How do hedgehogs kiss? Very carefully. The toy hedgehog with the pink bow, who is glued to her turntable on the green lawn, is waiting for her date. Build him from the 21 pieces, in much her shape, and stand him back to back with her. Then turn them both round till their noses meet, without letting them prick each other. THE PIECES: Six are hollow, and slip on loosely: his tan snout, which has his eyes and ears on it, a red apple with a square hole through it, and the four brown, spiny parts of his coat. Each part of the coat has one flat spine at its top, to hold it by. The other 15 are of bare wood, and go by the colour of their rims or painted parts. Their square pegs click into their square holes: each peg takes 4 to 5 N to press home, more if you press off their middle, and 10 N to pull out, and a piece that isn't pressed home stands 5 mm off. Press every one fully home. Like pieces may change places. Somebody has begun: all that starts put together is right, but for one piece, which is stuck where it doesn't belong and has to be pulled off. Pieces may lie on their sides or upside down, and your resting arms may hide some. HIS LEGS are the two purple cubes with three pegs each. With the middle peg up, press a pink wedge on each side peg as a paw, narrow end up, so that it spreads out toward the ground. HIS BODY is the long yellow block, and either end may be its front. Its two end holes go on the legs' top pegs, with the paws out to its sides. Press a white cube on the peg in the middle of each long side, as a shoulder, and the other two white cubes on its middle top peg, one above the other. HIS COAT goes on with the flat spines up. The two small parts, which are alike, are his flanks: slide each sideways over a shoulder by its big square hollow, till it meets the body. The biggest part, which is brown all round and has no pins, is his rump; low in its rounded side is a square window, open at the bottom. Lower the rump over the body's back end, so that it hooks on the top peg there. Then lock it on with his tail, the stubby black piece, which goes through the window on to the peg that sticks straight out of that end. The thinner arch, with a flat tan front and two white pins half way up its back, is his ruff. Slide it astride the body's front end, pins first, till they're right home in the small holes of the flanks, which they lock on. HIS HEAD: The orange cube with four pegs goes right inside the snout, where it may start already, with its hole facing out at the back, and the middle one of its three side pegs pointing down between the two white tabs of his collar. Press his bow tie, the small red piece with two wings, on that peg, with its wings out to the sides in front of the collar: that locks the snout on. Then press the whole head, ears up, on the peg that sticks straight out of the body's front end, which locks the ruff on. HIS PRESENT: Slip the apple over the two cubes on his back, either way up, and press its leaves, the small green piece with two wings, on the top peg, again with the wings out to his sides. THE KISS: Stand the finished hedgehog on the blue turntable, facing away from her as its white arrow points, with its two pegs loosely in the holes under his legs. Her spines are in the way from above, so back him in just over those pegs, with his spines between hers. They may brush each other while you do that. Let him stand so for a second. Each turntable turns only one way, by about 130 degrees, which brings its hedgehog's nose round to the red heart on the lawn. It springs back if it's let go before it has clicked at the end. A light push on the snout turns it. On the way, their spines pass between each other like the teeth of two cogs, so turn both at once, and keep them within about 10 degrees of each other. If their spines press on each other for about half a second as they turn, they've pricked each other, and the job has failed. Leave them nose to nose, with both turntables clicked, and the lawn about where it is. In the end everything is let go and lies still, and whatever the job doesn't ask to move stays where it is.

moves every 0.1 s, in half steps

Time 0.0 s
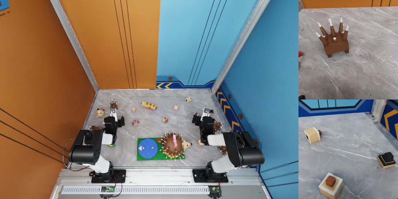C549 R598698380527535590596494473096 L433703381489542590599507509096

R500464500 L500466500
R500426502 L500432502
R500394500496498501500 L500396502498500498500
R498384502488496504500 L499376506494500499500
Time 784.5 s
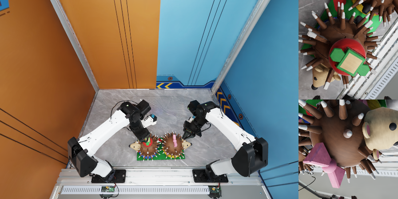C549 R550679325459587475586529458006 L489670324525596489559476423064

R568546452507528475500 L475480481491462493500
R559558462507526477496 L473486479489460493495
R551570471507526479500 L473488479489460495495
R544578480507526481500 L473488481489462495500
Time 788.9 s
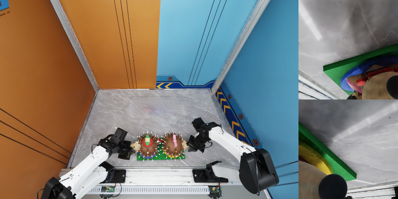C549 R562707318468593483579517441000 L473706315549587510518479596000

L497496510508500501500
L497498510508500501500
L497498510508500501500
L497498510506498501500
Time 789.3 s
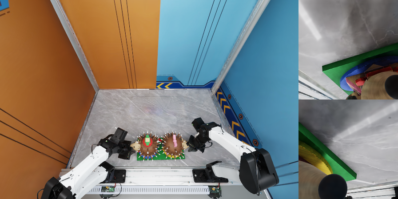C549 R562707318468593483579517441000 L473706315549587510519478596000

L497498508506498501500
L497498508506498501500
L497498508506498501500
L497498508506498501500
L497498508506498501500
L497498508506498501500
L497498508506498501500
L497500506
L497500505
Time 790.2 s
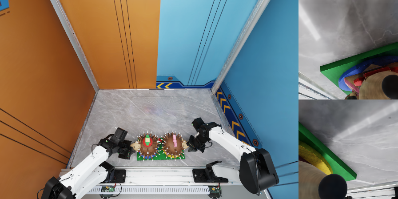C549 R562707318468593483579517441000 L474706315549586511519477596000

L496502503
L496502503
hold
hold
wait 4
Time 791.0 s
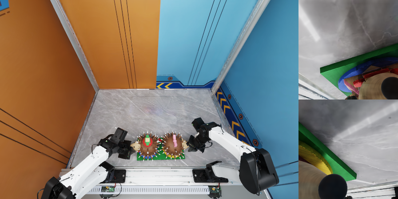C549 R562707318468593483579517441000 L473707316549587512518477596000

hold
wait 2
R501500510 L499496506496502501500
R505500520500498502500 L497494510492502503500
R506498527 L498492512488502504500
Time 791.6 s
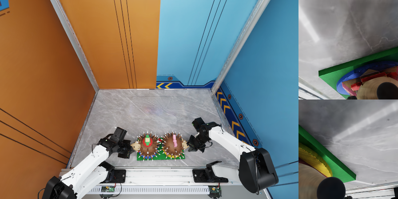C549 R563708318468593483579516441000 L472707317547588511517478596000

R503496534499496504500 L500490512484504502500
R497490541501496506500 L500488514482504500500
R497490541499496506500 L502488516482506500500
R495490541497496508500 L505486522480506501500
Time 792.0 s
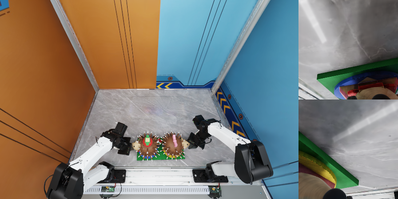C549 R564708323468593481579516441000 L470708320543590502518489598000

R492490543495494509500 L505486525478506501500
R488488544493494511500 L506484531478506501500
R486488544491494511500 L507484535476506499500
R484488545491494511500 L511486535476506499500
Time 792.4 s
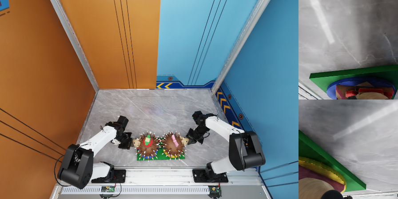C549 R563708330466591478580516442000 L470708326539591491519501598000

R482488545491494511500 L512486533474506500500
R477490541491494511500 L516486530476506499500
R475490540491496511500 L518488526474506500500
R471492536491496511500 L519488524474506500500
